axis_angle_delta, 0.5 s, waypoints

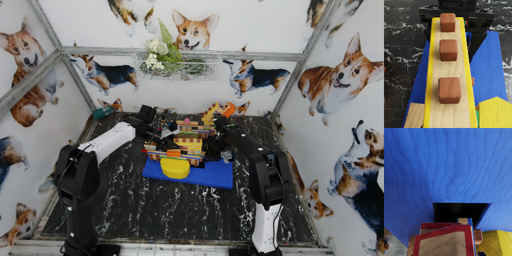R 395 -117 80, 5 49 -87, -100 10 0, 43. L 403 9 169, -1 -86 -52, -100 0 2, 31. Camera -49 -51 803, 65 0 -76, 2 -100 2

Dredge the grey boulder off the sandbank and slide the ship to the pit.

right position: -2.9 0.4 -0.3; rotation: 0.12 0.93 0.34 6.5; gripper: 0.0
left position: -5.9 -2.7 1.8; rotation: 0.24 0.06 0.97 42.9; gripper: 0.0
